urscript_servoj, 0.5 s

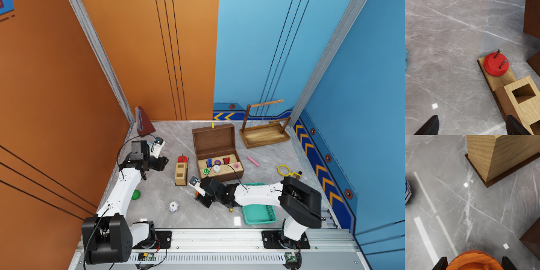R joints 65 100 53 -2 4 4, 191 81 46, 33 55 -76, 86 -51 0, 51. L joints 3 70 51 -31 17 20, 332 274 154, 62 -27 -74, -39 -92 1, 64. Camera -127 59 879, 65 1 -76, 0 -100 -1
servoj([1.1342, 1.7382, 0.9230, -0.0389, 0.0657, 0.0715]) # right
rq_move(116) # right
servoj([0.0481, 1.2163, 0.8834, -0.5482, 0.3032, 0.3477]) # left
rq_move(80) # left

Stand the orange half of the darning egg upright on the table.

servoj([1.1342, 1.7388, 0.9221, -0.0389, 0.0657, 0.0715]) # right
rq_move(227) # right
servoj([0.0418, 1.2166, 0.8876, -0.5117, 0.3407, 0.3604]) # left
